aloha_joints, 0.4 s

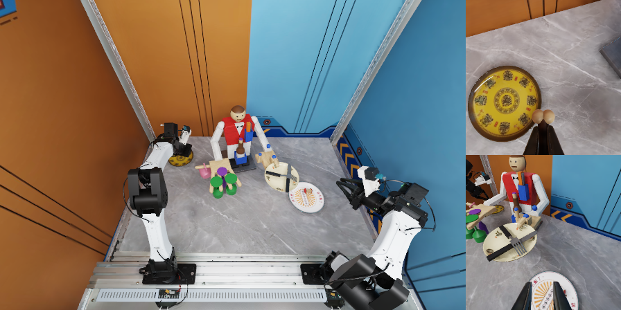R joints -47 58 55 -56 -74 -59, 250 -336 285, 80 55 -25, 57 -82 -1, 21. L joints 3 119 99 -35 11 17, 542 302 134, 58 -16 -80, -30 -95 -3, 9. Camera -123 55 885, 64 1 -77, 0 -100 -1
[0.051, 2.073, 1.735, -0.603, 0.198, 0.305, 0.09, -0.822, 1.013, 0.956, -0.980, -1.285, -1.032, 0.22]

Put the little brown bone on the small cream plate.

[-0.080, 1.854, 1.667, -0.694, 0.252, 0.363, 0.00, -0.822, 1.013, 0.956, -0.980, -1.285, -1.032, 0.22]
